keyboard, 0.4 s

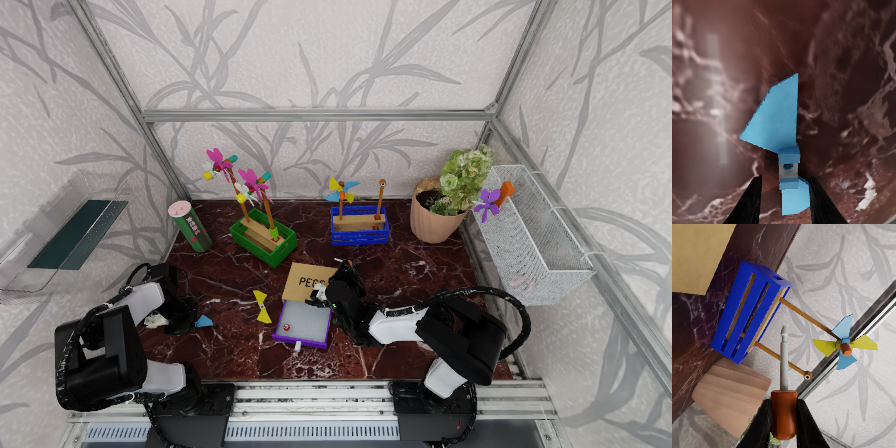R 31 722 451, 2 20 98, -51 -84 18, 17. L -437 853 327, -2 100 6, -11 -6 99, 31. Camera 878, 0 76 65, 100 0 0

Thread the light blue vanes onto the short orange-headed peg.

R> x17 L> a1 f8 w1 k2 l1
